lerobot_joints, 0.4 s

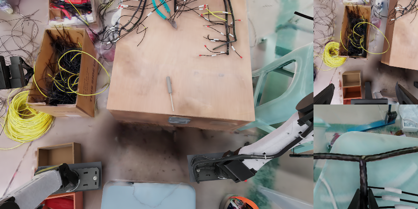R joints -49 129 127 -55 35 47, 289 -749 208, -12 -71 -69, -97 25 -8, 11. L joints 12 77 98 -84 7 10, 273 309 312, 47 -2 -88, 0 -100 3, 92. Camera 51 -15 731, 28 -5 -96, -7 -100 3
{"right_j1.pos": -49.3, "right_j2.pos": 128.8, "right_j3.pos": 127.3, "right_j4.pos": -55.2, "right_j5.pos": 34.8, "right_j6.pos": 46.6, "right_grip.pos": 12, "left_j1.pos": 11.9, "left_j2.pos": 76.7, "left_j3.pos": 97.9, "left_j4.pos": -84.5, "left_j5.pos": 7.5, "left_j6.pos": 10.4, "left_grip.pos": 100}

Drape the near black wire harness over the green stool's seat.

{"right_j1.pos": -49.5, "right_j2.pos": 129.6, "right_j3.pos": 125.8, "right_j4.pos": -56.0, "right_j5.pos": 33.9, "right_j6.pos": 46.9, "right_grip.pos": 0, "left_j1.pos": 11.9, "left_j2.pos": 76.7, "left_j3.pos": 97.9, "left_j4.pos": -84.5, "left_j5.pos": 7.5, "left_j6.pos": 10.4, "left_grip.pos": 100}
